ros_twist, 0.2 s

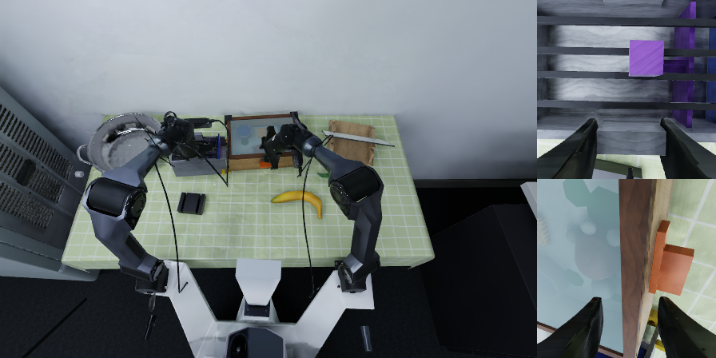R 389 -33 106, 27 39 -88, -94 -10 -33, 35. L 366 202 125, 23 3 -97, 9 -100 -1, 40. Camera -142 -29 938, 46 -2 -89, 0 -100 2

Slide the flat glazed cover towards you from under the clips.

right_twist: {linear: {x: 0.000, y: 0.000, z: 0.000}, angular: {x: -0.01, y: 0.02, z: -0.02}}
right_gripper: {position: 0.036}
left_twist: {linear: {x: 0.000, y: 0.000, z: -0.002}, angular: {x: 0.00, y: 0.00, z: 0.00}}
left_gripper: {position: 0.020}
